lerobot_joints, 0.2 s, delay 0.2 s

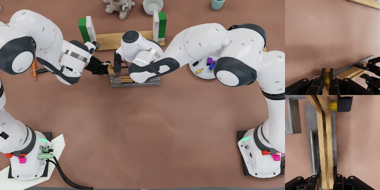R joints 54 40 4 -99 -5 138 -29, 344 36 20, -1 -1 -100, 100 1 -1, 24. L joints -42 20 3 -139 -102 149 57, 373 164 29, 3 -64 -77, 0 -77 64, 11. Camera -298 -1 1232, 41 1 -91, -1 -100 -1
{"right_j1.pos": 54.1, "right_j2.pos": 40.0, "right_j3.pos": 4.1, "right_j4.pos": -98.9, "right_j5.pos": -4.5, "right_j6.pos": 137.7, "right_j7.pos": -28.7, "right_grip.pos": 26, "left_j1.pos": -42.3, "left_j2.pos": 20.0, "left_j3.pos": 3.4, "left_j4.pos": -139.1, "left_j5.pos": -101.8, "left_j6.pos": 148.9, "left_j7.pos": 57.3, "left_grip.pos": 13}

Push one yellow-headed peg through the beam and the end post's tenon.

{"right_j1.pos": 54.0, "right_j2.pos": 40.1, "right_j3.pos": 4.1, "right_j4.pos": -98.8, "right_j5.pos": -4.6, "right_j6.pos": 137.7, "right_j7.pos": -28.8, "right_grip.pos": 0, "left_j1.pos": -42.4, "left_j2.pos": 19.9, "left_j3.pos": 3.4, "left_j4.pos": -139.3, "left_j5.pos": -101.9, "left_j6.pos": 148.9, "left_j7.pos": 57.4, "left_grip.pos": 29}
